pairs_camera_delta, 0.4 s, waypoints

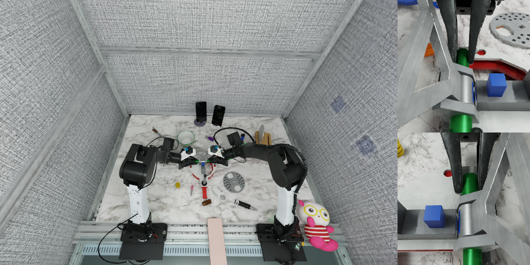R 69 160 937, -84 37 41, -5 -79 61, 13. L -21 164 935, 91 21 36, 5 79 -61, 17. Camera 882, 2 -62 -79

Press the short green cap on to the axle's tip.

R: position x=-3 y=+1 z=-2 rotation rx=-0.1 ry=-1.0 rz=-0.4 grip=+13 | L: position x=+2 y=+1 z=-2 rotation rx=+0.0 ry=+0.2 rz=+0.4 grip=+15
